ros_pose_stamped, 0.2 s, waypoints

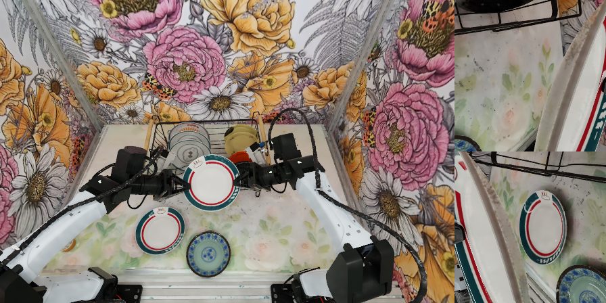R 268 -97 244, 12 83 -54, 21 -55 -81, 4. L 258 57 239, 23 -84 -49, -14 -53 84, 3. Camera -128 -66 882, 63 0 -77, 0 -100 0
right_pose: {position: {x: 0.2684, y: -0.0973, z: 0.2445}, orientation: {x: -0.874, y: -0.067, z: -0.103, w: 0.470}}
right_gripper: {position: 0.0038}
left_pose: {position: {x: 0.2576, y: 0.0570, z: 0.2391}, orientation: {x: 0.864, y: -0.003, z: 0.137, w: 0.485}}
left_gripper: {position: 0.0034}

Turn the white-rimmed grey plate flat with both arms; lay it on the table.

right_pose: {position: {x: 0.2497, y: -0.1004, z: 0.2377}, orientation: {x: -0.878, y: -0.006, z: 0.010, w: 0.479}}
right_gripper: {position: 0.0000}
left_pose: {position: {x: 0.2430, y: 0.0538, z: 0.2289}, orientation: {x: 0.875, y: 0.065, z: 0.033, w: 0.479}}
left_gripper: {position: 0.0000}
